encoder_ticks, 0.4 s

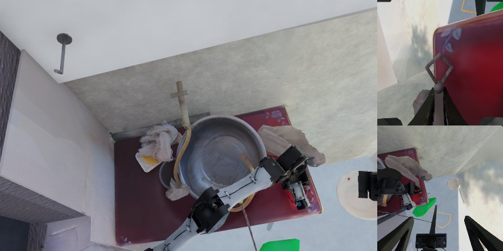R joints -12 76 99 -83 -5 -12, 277 -354 321, 49 -1 -87, 2 -100 3, 92. L joints -51 155 137 -42 23 111, 344 -218 26, -1 -61 -79, -21 78 -59, 16. Camera 7 -25 1154, 44 22 -87, 11 -98 -19
1915,2917,3169,1102,1991,1910,92,1473,3807,3606,1571,2310,3310,16

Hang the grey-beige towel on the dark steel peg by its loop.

1915,2917,3169,1102,1991,1910,92,1518,3675,3548,1577,2502,3136,0
